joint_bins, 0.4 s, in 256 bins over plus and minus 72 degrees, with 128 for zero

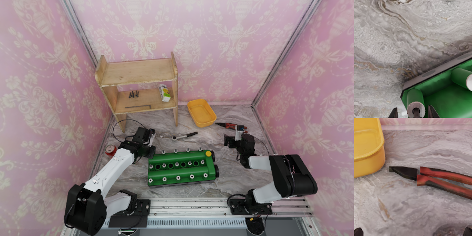R joints 3 87 22 39 1 2, 380 -289 89, 90 3 -44, 2 -100 -2, 95. L joints -18 68 47 -44 0 0, 260 219 123, 41 -13 -90, -31 -95 0, 30. Camera -122 66 885, 63 0 -77, 0 -100 0

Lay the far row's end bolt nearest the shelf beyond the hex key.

128 128 128 128 128 128 255 128 128 128 128 128 128 82
